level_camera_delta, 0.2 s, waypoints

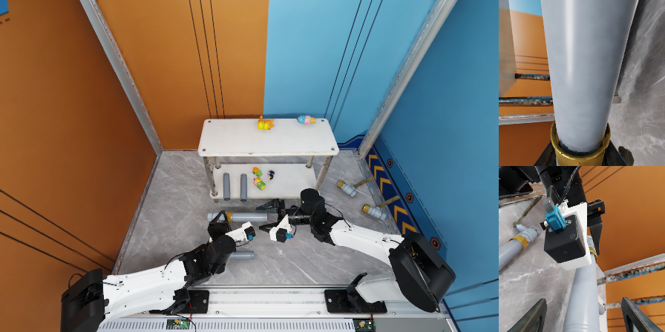R 33 690 345, -98 21 5, -15 -85 51, 74. L -100 715 364, 4 23 97, 14 96 -23, 40. Camera 893, -1 76 65, 100 1 0

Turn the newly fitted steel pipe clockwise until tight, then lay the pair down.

R500498501568487497501 L500500500500500500460
